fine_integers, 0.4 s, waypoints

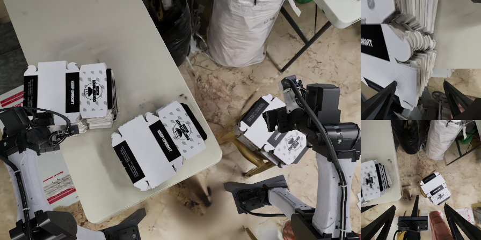R 266 -357 306, 48 -1 -88, -1 -100 1, 92. L 458 386 147, 37 -3 -93, -91 15 -37, 92. Camera 165 -19 1028, 22 -5 -97, -28 -96 -1
26598,-35655,30641,30304,-27,7715,9180,45799,38590,14686,-18441,21663,-3927,9180

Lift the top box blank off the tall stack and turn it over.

26600,-35655,30644,30303,-27,7717,9180,46895,38161,15606,-17957,21658,-4227,9180
